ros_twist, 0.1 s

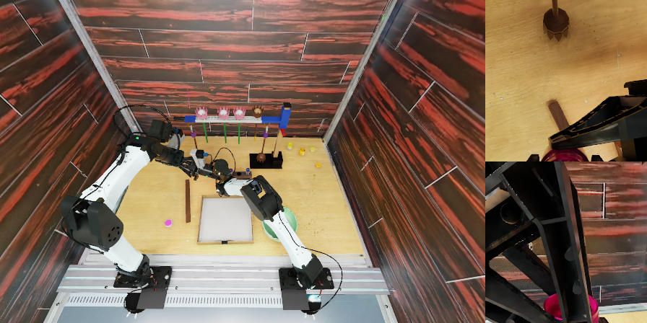R 408 209 198, 13 95 28, 99 -13 0, 31. L 409 213 215, 48 -15 -87, -28 -96 1, 31. Camera -112 -47 859, 63 -2 -78, 0 -100 2

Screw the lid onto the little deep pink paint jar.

right_twist: {linear: {x: 0.000, y: 0.000, z: 0.000}, angular: {x: 0.00, y: 0.00, z: 0.00}}
right_gripper: {position: 0.000}
left_twist: {linear: {x: 0.000, y: 0.000, z: 0.000}, angular: {x: 0.00, y: 0.00, z: 0.00}}
left_gripper: {position: 0.046}
